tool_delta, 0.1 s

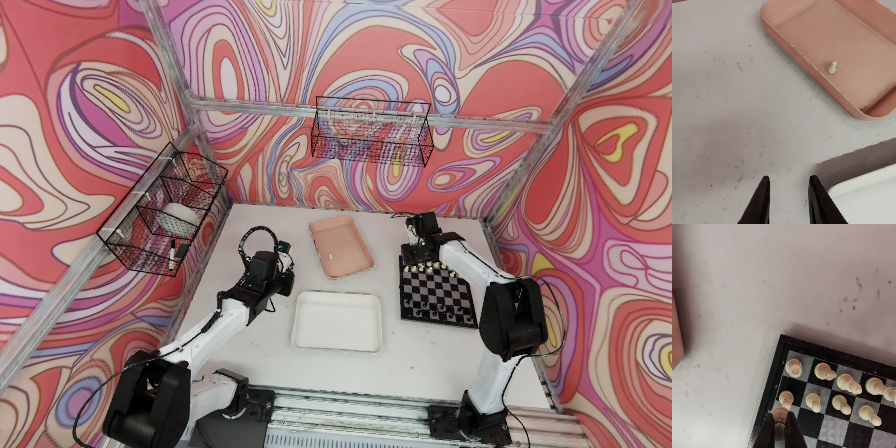R 272 777 529, -7 89 45, 99 0 15, 8. L -134 748 440, 24 66 71, 95 0 -32, 22. Camera 882, 2 76 65, 100 -3 0

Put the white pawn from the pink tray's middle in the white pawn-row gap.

R498533483497506507496 L500500500500500500501
